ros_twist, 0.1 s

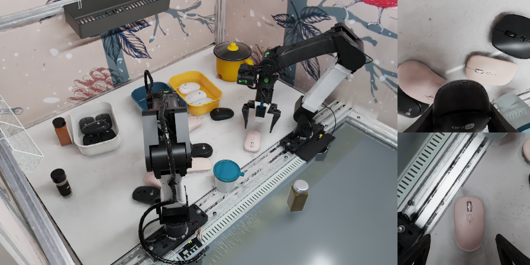R 95 -153 78, -26 40 -88, 83 55 0, 86. L 167 168 87, -2 -12 -99, -36 -93 12, 60. Camera -421 578 859, 55 -48 -68, -66 -75 -1

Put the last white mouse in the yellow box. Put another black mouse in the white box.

right_twist: {linear: {x: 0.000, y: 0.000, z: 0.000}, angular: {x: 0.00, y: 0.00, z: 0.00}}
right_gripper: {position: 0.086}
left_twist: {linear: {x: 0.256, y: 0.095, z: 0.052}, angular: {x: 0.02, y: -0.05, z: 1.45}}
left_gripper: {position: 0.045}
